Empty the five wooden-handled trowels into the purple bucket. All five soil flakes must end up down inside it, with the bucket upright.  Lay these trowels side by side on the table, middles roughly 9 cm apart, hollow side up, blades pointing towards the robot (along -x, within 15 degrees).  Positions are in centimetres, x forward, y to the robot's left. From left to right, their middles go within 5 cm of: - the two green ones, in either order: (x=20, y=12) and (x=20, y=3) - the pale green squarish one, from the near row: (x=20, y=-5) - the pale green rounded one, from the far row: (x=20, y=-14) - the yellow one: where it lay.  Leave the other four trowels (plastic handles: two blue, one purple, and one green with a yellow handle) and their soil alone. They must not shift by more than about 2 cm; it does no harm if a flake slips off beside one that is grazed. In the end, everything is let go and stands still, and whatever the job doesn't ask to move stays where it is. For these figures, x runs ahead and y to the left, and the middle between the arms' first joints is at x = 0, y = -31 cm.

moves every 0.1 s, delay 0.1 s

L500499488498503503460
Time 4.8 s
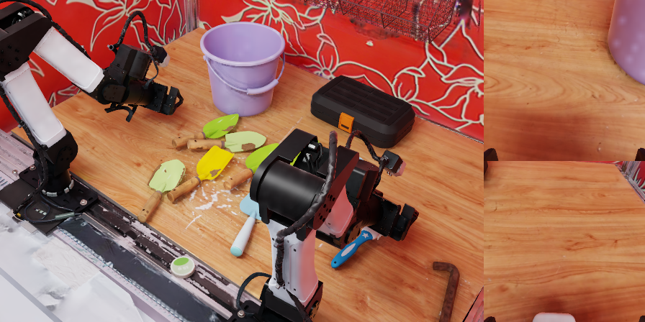C541 R575699445571545554566484427092 L449700542540557572588499452092

L500498476496506507460
L499497463494510510467
L498497455492512513487
L495501460492511514494
L493503459492512517500
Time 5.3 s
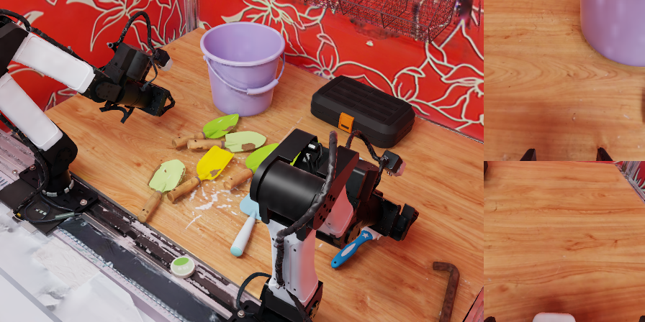C541 R575699445571545554566484427092 L451698530544564563581502442041

L492503458492513518500
L493501465494511516500
L491499464495512516500
L490499462495513517500
L491498469496511514500
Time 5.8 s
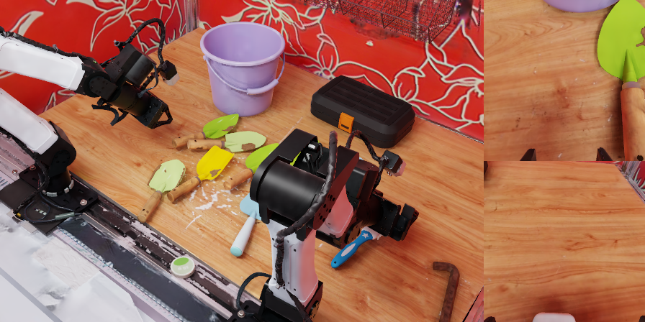C541 R575699445571545554566484427092 L451698513543577547566509425041

L490496468497513515500
L490497464496515516500
L492496471498512513500
L491495470498513513500
L489495467497515514500
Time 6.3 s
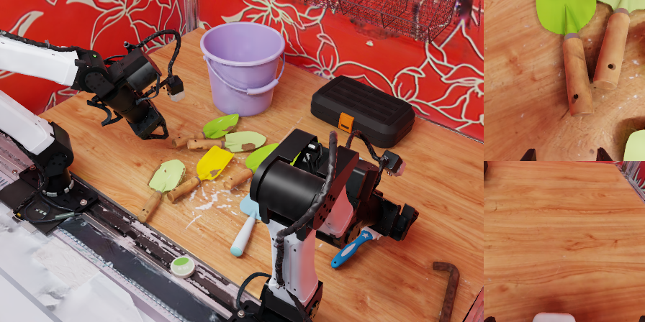C541 R575699445571545554566484427092 L451698501539585537551513415041

L490493461497519516500
L491492458497520517500
L489495457497520518500
L487497457497520519500
L485497457497519520500
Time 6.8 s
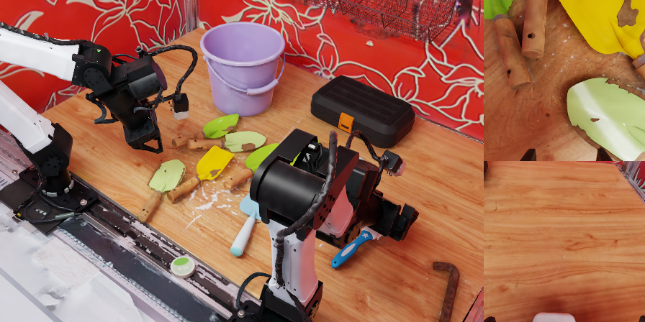C541 R575699445571545554566484427092 L451695484532592523521517404041

L486496457497519520500
L486495459497517519500
L485496465498514518500
L485496471499511515500
L486496477500508513500
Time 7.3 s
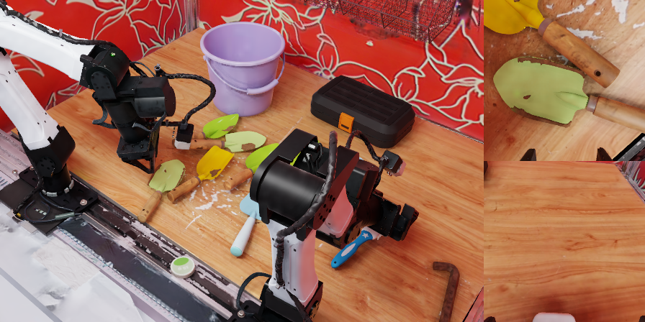C541 R575699445571545554566484427092 L451694467518597514492515401041

L487496482500506512500
L489496486500504510500
L490496489501503509500
L490496491501502508500
L491496492501502507500
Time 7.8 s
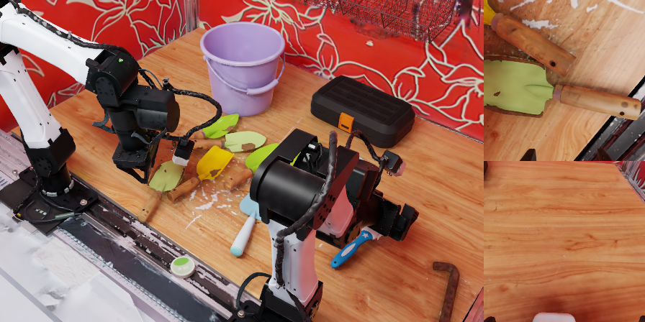C541 R575699445571545554566484427092 L449693460510599512482514403041

L491496493501502507500
L491496493501502507500
L492496494501501507500
L492497497503524508500
L492497500504546510500
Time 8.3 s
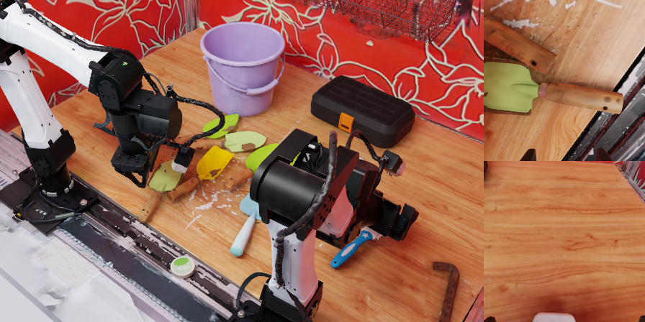C541 R575699445571545554566484427092 L449693457507599512475513404041

L492497501505565512500
L492497502506576513500
L493497502506581514500
L493497502506583514500
L493497502506585514500
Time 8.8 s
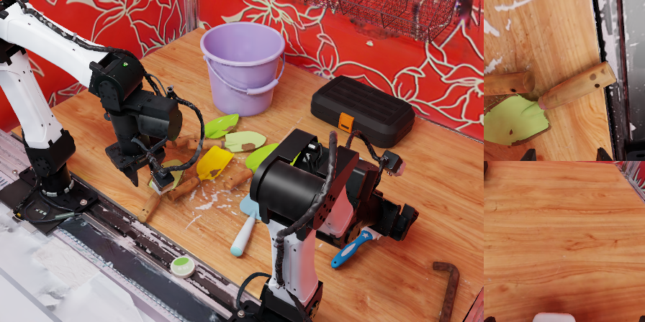C541 R575699445571545554566484427092 L449693456506599512407510465041

L493497502507585514500
L493497502505562511500
L493497502504539508500
L494497502503521506500
L494497502502511505500
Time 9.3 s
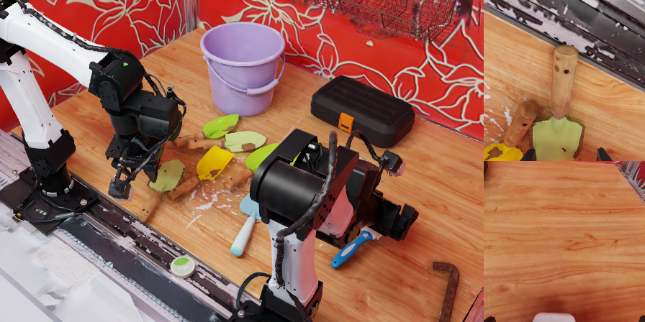C541 R575699445571545554566484427092 L448693455506599512403503523041

L494497502502506504500
L493497502502504504500
L494498502502502503500
L494499502502501503500
L496500502
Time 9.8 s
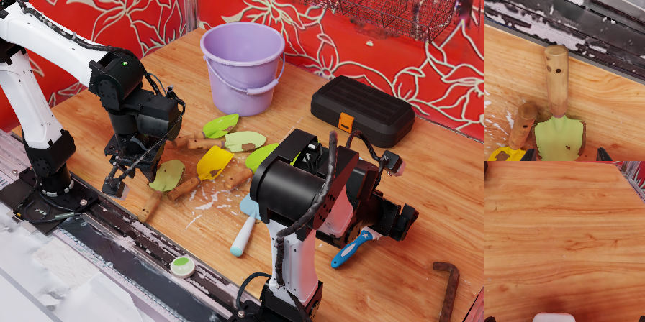C541 R575699445571545554566484427092 L447693456504599513404500529041

L498500501
hold
hold
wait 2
L505510501502499499500
L508519501505499498500
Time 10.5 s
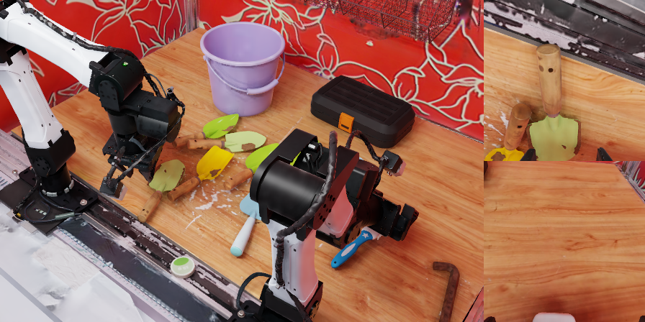C541 R575699445571545554566484427092 L446693456503599514404498529041

L511532502508500497500
L510538502508499496500
L511537503508499495500
L512524502504498494500
L510520501502498494500
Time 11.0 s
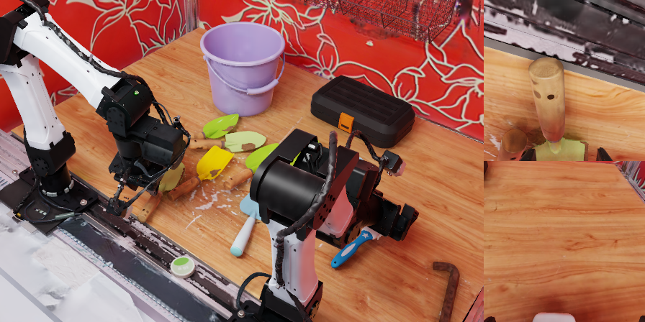C541 R575699445571545554566484427092 L449705456503597524405495530041

L507518500500498495500
L503520501500499497500
L502519501
L502516500
L502514500
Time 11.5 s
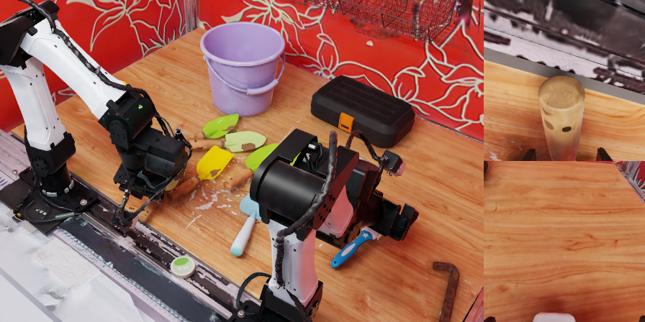C541 R575699445571545554566484427092 L450710456505597524405498530041

L501514501
L499514501
L499514501
L499511501
L499508501
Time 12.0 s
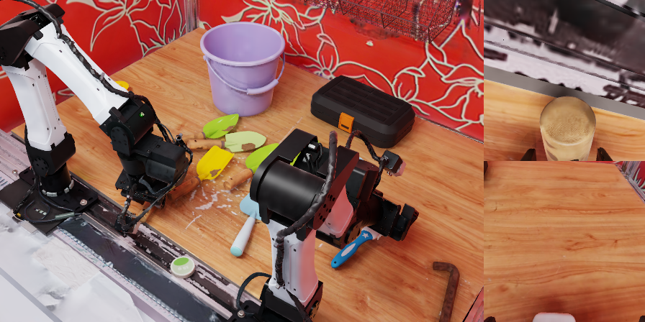C541 R575699445571545554566484427092 L451713456506597524405498530041

L499506501
L498505502
L498504502
L499502501
hold
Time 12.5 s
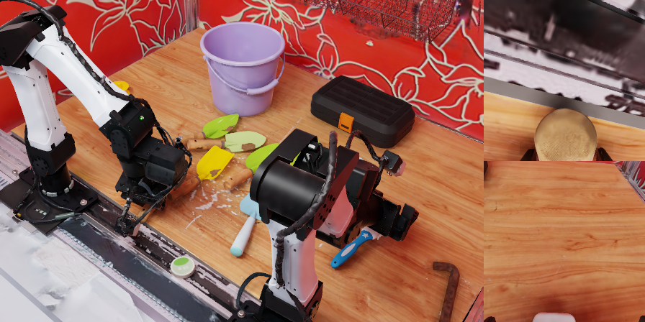C541 R575699445571545554566484427092 L450714457507597524404499530041

hold
hold
hold
L499500501500500500495
L500500500500500500495
L499500500500500500492
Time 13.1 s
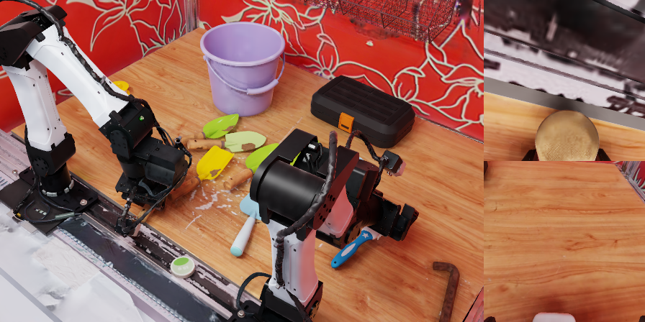C541 R575699445571545554566484427092 L450715457507597524404499529036

L500500500500500500492
L500500500500500500492
L500500500500500500492
L501500499500500500492
L501500499500500500492
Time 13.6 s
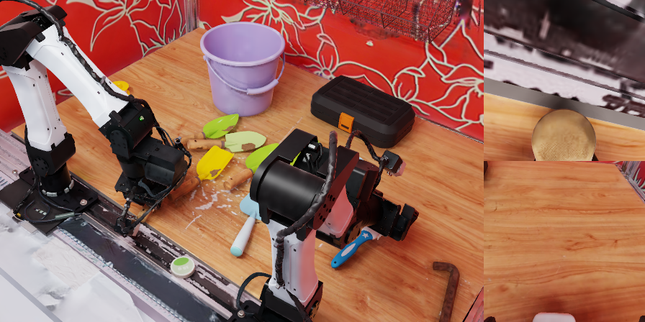C541 R575699445571545554566484427092 L450715457506597525404498529023

L502500499500500499492
L502500499500500499495
L501500499500500499495
L501500499500500499506
hold
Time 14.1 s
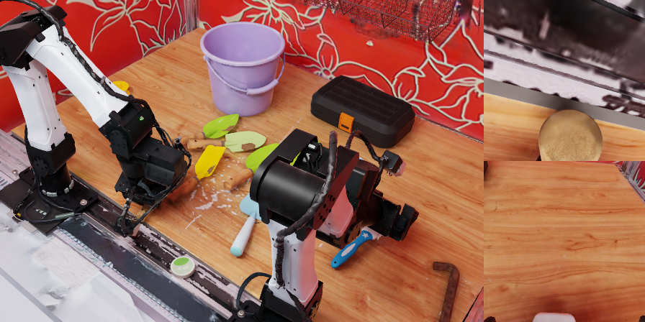C541 R575699445571545554566484427092 L450714457507597525404499529022

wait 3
L499495501499500500490
L496490503
L497478505
L497467507500499500490
L504457518501496500490
L511452527502493500490
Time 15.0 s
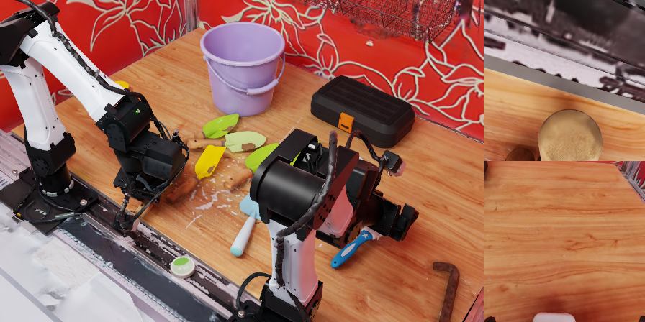C541 R575699445571545554566484427092 L451708458509597524404502527022

L517450539504491500490
L518450546506490500490
L520451551506491501490
L520453552506491501490
L521457553505492503490
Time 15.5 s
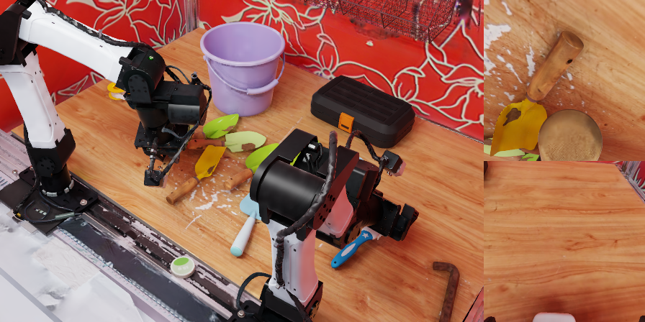C541 R575699445571545554566484427092 L464690474511595528401509508022

L521459552505493503490
L519465546504495503490
L515469540503497503490
L512473535502498503490
L506481524501499503490
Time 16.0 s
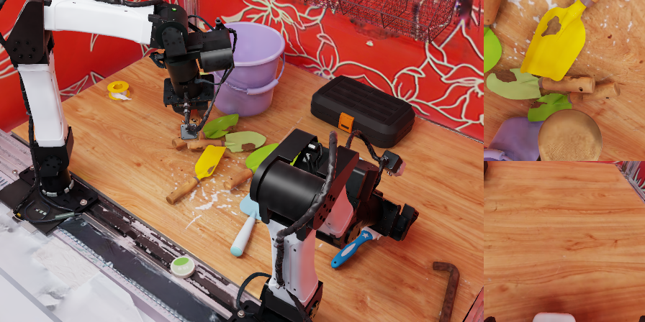C541 R575699445571545554566484427092 L475677492510594532401511497022

L507482524500499502490
L509481526499499501490
L516477533499497500490
L511482524
L511485522497499500490
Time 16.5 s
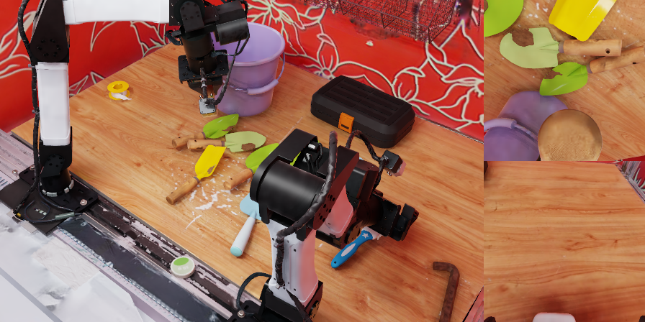C541 R575699445571545554566484427092 L483670505511593534402515490022

L511485523496499499490
L517481530495498497490
L511485523496498498490
L512487521494499497490
L513488521492499495490
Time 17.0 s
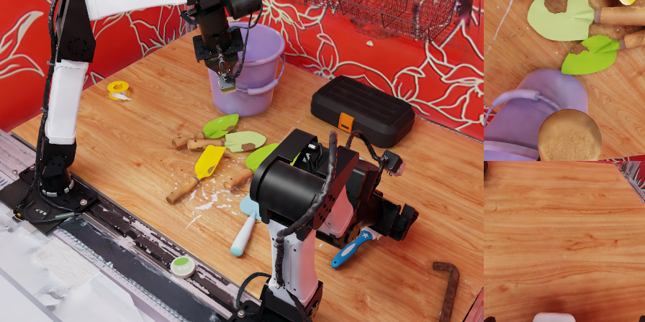C541 R575699445571545554566484427092 L489666515513594532403519485022

L520485528490497492490
L521486532488495489490
L522488529485495486490
L519492522482496484490
L517494516481496483490
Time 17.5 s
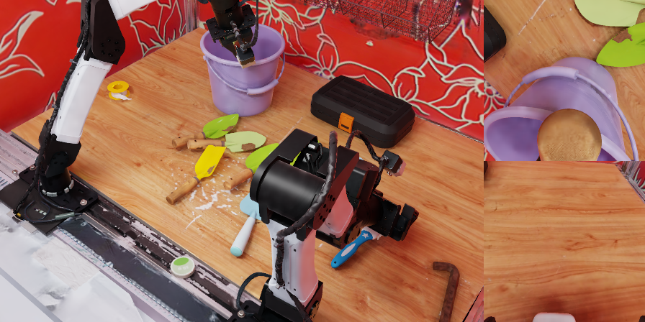C541 R575699445571545554566484427092 L499661529526594522409531474022

L514494511480495482490
L514492509480494480490
L513490510480494478490
L513488511480493477490
L511487511479493477490
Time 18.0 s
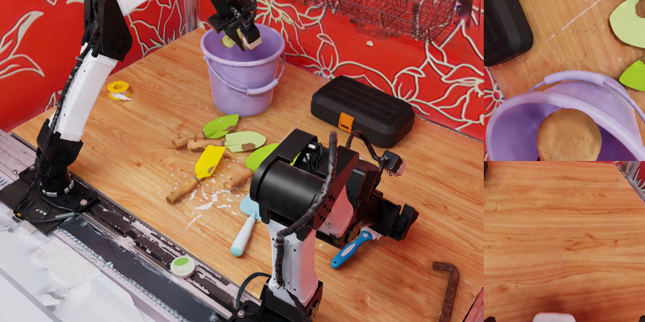C541 R575699445571545554566484427092 L501663537542591505420540456022

L511481510480493476490
L510476509481494475490
L508474508481494475490
L506469507482495475490
L505465506485496475490
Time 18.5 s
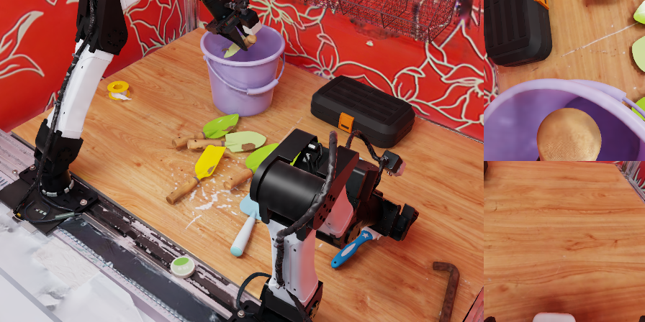C541 R575699445571545554566484427092 L502665544561579489436540434022

L504462503487498477490
L503462501489499479490
L503463501490500480490
L501466501490500481490
L500467501491500482490
